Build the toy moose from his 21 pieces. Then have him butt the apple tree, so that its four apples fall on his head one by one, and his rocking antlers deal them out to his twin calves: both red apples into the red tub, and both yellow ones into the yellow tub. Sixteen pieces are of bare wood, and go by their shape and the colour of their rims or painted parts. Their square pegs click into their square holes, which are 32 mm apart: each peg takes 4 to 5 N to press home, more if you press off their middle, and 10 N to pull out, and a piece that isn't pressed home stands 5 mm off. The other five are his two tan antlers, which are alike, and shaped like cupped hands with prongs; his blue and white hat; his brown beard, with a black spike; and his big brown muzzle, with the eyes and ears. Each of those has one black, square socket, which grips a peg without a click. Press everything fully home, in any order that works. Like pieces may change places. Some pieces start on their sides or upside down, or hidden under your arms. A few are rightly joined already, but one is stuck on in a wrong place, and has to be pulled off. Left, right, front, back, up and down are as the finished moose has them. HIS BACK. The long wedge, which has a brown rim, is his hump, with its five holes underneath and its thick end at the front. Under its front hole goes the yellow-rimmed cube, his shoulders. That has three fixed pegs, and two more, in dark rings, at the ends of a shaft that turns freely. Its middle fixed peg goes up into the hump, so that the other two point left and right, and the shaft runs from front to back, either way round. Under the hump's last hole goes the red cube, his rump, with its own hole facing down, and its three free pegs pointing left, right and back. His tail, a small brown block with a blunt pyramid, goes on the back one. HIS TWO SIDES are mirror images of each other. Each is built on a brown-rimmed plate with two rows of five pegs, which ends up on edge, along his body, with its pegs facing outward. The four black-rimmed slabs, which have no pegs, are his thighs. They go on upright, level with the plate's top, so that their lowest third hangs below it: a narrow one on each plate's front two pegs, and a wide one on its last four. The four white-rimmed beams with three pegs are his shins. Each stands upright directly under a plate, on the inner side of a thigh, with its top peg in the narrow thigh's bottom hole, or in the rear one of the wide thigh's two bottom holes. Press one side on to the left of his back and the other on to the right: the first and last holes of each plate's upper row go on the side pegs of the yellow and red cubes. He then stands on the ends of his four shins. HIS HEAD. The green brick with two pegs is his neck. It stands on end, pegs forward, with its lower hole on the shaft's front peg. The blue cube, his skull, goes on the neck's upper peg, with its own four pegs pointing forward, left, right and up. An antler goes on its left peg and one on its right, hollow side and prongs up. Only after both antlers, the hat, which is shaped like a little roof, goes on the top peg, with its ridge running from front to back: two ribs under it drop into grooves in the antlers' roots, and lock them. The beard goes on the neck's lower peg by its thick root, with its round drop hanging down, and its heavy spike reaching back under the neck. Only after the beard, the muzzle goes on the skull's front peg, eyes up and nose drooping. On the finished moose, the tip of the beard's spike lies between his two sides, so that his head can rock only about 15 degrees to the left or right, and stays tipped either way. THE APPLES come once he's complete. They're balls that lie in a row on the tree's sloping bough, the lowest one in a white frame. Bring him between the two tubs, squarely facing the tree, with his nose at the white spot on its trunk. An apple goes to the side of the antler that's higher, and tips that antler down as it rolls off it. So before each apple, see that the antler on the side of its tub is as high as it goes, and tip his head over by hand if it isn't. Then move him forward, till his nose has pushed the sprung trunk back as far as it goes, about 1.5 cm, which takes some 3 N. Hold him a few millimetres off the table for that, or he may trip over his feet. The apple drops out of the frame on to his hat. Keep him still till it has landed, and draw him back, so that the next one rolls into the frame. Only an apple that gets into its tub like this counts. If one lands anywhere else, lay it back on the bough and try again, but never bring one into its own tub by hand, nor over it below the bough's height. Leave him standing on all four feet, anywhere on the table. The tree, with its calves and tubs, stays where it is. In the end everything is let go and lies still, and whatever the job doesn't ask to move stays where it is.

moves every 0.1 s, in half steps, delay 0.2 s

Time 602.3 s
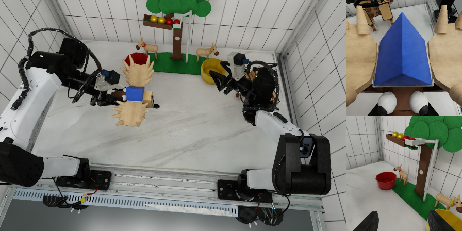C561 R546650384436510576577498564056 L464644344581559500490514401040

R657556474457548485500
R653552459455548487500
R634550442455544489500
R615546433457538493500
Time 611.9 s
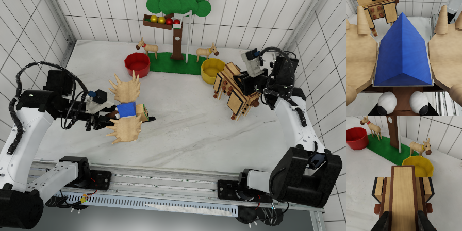C561 R556656377451553569582502557031 L460651330588546510511502401040

R356406416528426504490 L502498496501492490490
R359410404527426506490 L502496496501492490490
R370418391521426509490 L502494500501494492490
R379424383519426511490 L502492506501496492490
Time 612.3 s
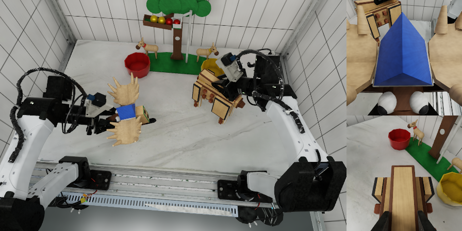C561 R533651366430552549558499582031 L460652329589543512514499401040

R399430383515432513490 L505492508504496494490
R413436386513438513490 L505492508504498494490
R437442406511450513490 L505492508504498496490
R454446425511460513490 L505490508504498496490
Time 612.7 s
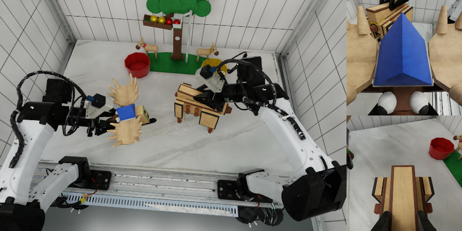C561 R517649349418552524529501596031 L460653329590542514516498401040

R471446454511474513490 L509490509506500496490
R480444475513482515490 L515492511506500496490
R485442485515486515490 L519492515506500498490
R485440489515486517490 L519492519506498498490
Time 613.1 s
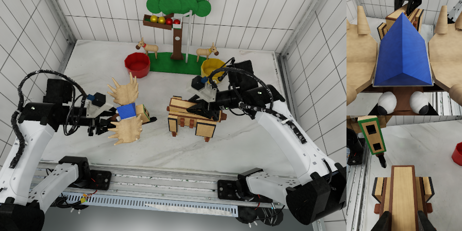C561 R513650341417554513518503598031 L461652330590541513516497401040

R485440489515488517490 L518490527508496499490
R485440491515488517490 L514494531508494501490
R485440491515488517490 L508496529508492503490
R485440491515488517490 L502498526508492503490
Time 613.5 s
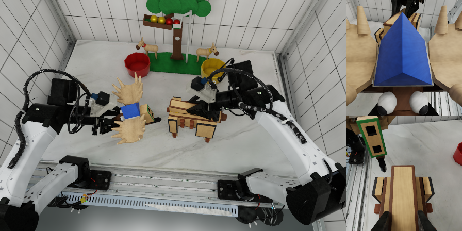C561 R513650341417554513517503598031 L465651330592538511513496401040

R485440491515488517490 L499498520508492503490
R485440491515488517490 L497500518508494503490
R485440491515488517490 L497500516510494503490
R485446491513488515490 L497500516510494505490
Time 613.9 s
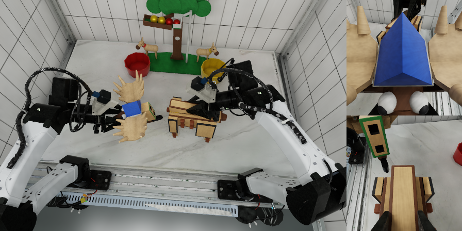C561 R513649341417554513517502599031 L465651331592538512514496401040

R487462491509490513490 L497500516510494505490
R492482495505494508490 L497500516508494505490
R494494498 L497498516508494503490
R494496500 L499498516510494503490
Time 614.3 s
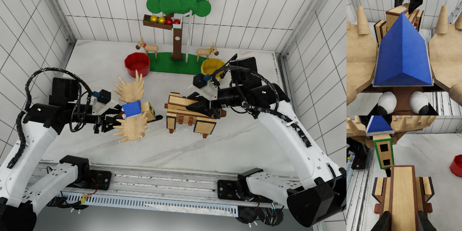C561 R512643340413548512513498599031 L465651331592538512514496401040

R494496500 L499498516510494503490
R494496500 L497498516508494503490
R494496500 L497500516508494505490
R494496500 L497500516508494505490
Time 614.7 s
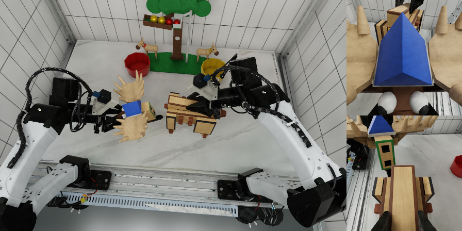C561 R512643339413548512513498599031 L465651331592538512515495401040

R496496500 L497498514510494505490
R496498502 L497498514510494503490
L497498514508496503490
L497500516508496503490
L497498516508496503490
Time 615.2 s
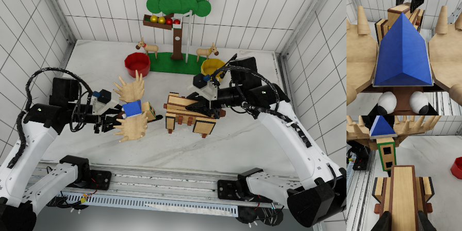C561 R511642339413547512512497599031 L465651331592538512515495401041

L499496512510496503490
L499494512510496503490
L499496512510496503490
L497496514510496503490
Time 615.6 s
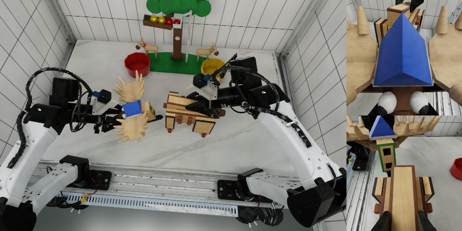C561 R511642340412547512512496599031 L465651331592538512515495401041

L497496514510496503490
R500504500 L497496514510496503490
R500504500 L499496512510496503490
R500504500 L499496512510496503490
R500504500 L499496514508496503490
R500504500 L497498514508496503490
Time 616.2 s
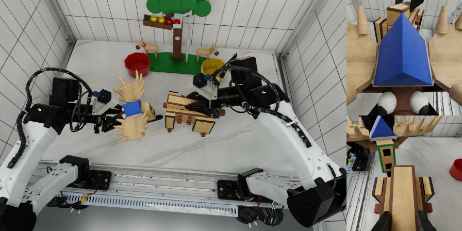C561 R511642340412547512512496599031 L465651332592538512515496401041

R500504500 L497498512508496503490
R500504500 L497496512508496503490
R500504500 L499496512508496503490
R502504500 L499496512508496503490
R500504500 L499496512508496503490
R500504500 L497496512508496503490
R502504500 L499498512508496503490
R502504500 L499496512508496503490
R502504500 L499496512508496503490
R502504500 L499498512508496503490
R502504500 L499496512508496503490
R502504500 L499496512508496503490
R500504500 L499498512508496503490
R502504500 L499496512508496503490
R502504500 L499498512508496503490
R500504500 L499498512506496504490
R500504500 L499498512506496504490
R500504500 L499498512506496504490
R502504500 L499496512508496503490
R502504500 L499496512508496503490
L499496510506496502490
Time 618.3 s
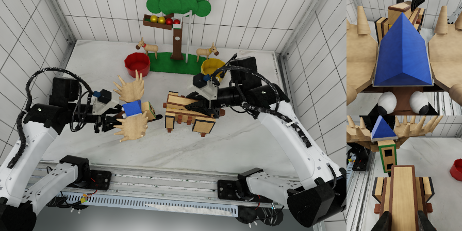C561 R511642340412546512512496599031 L465652332591539513516497401041

L499496510506498502490
L499496508
L499496508
L499494508506498502490
L499496508
L499494508506498502490
L498494506506498502490
L499494508506498502490
L499494508506498502490
L499494508506498502490
L498494506506498502490
L498494506506498502490
L498494506506498502490
L499496508
L501496508
L501496508
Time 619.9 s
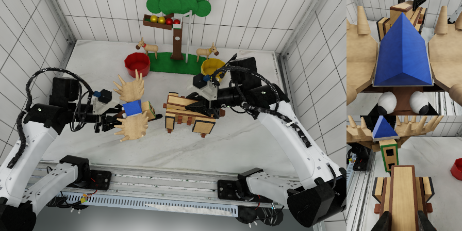C561 R511642339412547512512497599031 L465652332591539514516498401041

L500494506
L500494506
L500496506
L498496506
L500496506
L500496506
L500496506
L498496506
L498496506
L500496506
L500496506
L510500505504492494490
L518504503503488488490
L516506503503486488490
L513494517502490494490
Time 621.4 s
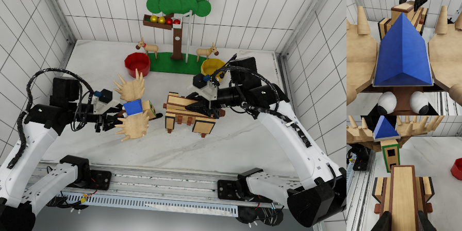C561 R511642339412547512512497599031 L467653331592537515517498402040

L510484529504494498490
L510486533
L510482527506500502490
L510474523510502501490
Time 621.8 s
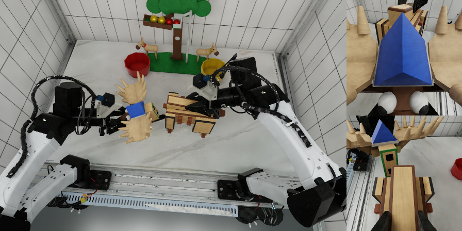C561 R511642339412547512512497599031 L468654333592536516519495402041

L512470523512502501490
L509474519512502501490
L507480516512502499490
L503480514512500499490
